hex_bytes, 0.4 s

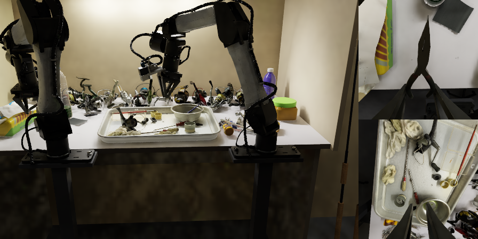R -50 337 1212, -18 98 -6, -34 -1 94, 25. L -498 368 1118, 1 99 15, 100 -1 3, 49. Camera 470, 0 34 94, 100 0 0

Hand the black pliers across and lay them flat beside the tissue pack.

7C07DB9577BB6BC6CFB9C78F7139F18A779D7F2EDB
